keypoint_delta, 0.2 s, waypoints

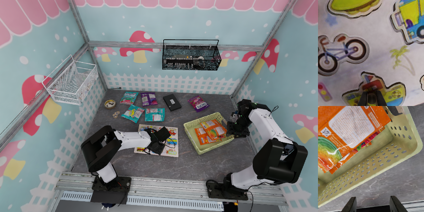R 430 689 354, 0 100 -2, 97 -1 -23, 43. L -5 813 326, 11 97 22, 87 1 -49, 11. Camera 833, 1 77 64, 100 -1 0

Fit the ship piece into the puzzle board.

R500500500495501501504500499 L500500500496500502505500498
